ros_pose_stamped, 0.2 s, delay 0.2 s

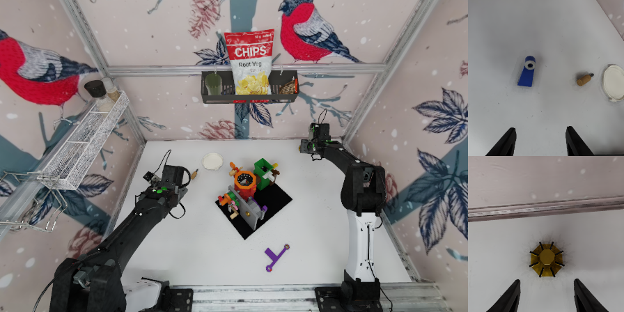R 633 -320 63, 69 -7 -72, -10 -99 0, 55. L 335 303 125, 56 24 -79, 71 -64 30, 50. Camera -51 62 798, 65 0 -76, -1 -100 -1
right_pose: {position: {x: 0.6326, y: -0.3205, z: 0.0633}, orientation: {x: 0.926, y: -0.047, z: 0.375, w: 0.017}}
right_gripper: {position: 0.0550}
left_pose: {position: {x: 0.3354, y: 0.3033, z: 0.1246}, orientation: {x: 0.846, y: 0.426, z: 0.320, w: 0.018}}
left_gripper: {position: 0.0498}

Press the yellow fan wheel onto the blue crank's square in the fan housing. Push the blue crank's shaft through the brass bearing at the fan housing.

right_pose: {position: {x: 0.6364, y: -0.3213, z: 0.0641}, orientation: {x: 0.922, y: -0.044, z: 0.384, w: 0.016}}
right_gripper: {position: 0.0560}
left_pose: {position: {x: 0.3690, y: 0.3416, z: 0.1074}, orientation: {x: 0.901, y: 0.377, z: 0.208, w: -0.055}}
left_gripper: {position: 0.0532}
